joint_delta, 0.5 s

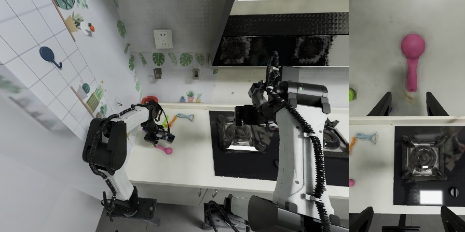R joints -12 76 98 -85 -7 -11, 270 -250 301, 47 2 -88, 0 -100 -2, 94. L joints -9 101 70 -58 10 99, 305 132 54, -2 -17 -99, -95 32 -3, 47. Camera -84 -16 718, 65 9 -75, 8 -100 -4

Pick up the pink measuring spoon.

L477546425624524461499
